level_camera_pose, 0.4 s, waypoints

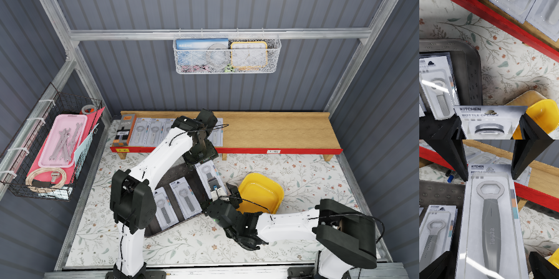R 18 780 379, -27 41 87, 92 -17 36, 87. L -30 735 474, 13 98 17, 89 -18 41, 68. Camera 902, -1 78 62, 100 1 0
R504695345473541587592483536087 L492684369513598517589482541068

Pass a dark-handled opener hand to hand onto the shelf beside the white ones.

R504695344474541587592482536087 L492684369513598517590482541055
